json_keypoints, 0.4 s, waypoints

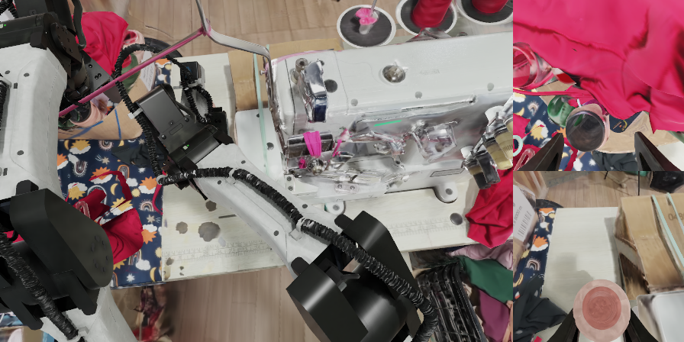R 477 149 108, 77 0 -64, 5 -100 6, 38. L 493 381 151, 32 39 -86, 78 -62 1, 66. Camera 133 36 649, 40 2 -92, 2 -100 -1
{"right": {"points": [385.0, 148.6, 185.2, 475.9, 177.7, 106.9, 478.7, 120.2, 110.1]}, "left": {"points": [454.8, 334.5, 254.7, 527.0, 354.1, 151.5, 459.8, 407.9, 150.6]}}

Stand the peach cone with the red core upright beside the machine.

{"right": {"points": [383.2, 148.5, 169.6, 472.5, 162.2, 90.0, 473.5, 142.2, 90.2]}, "left": {"points": [454.9, 334.5, 254.5, 527.1, 354.1, 151.3, 459.7, 407.9, 150.4]}}
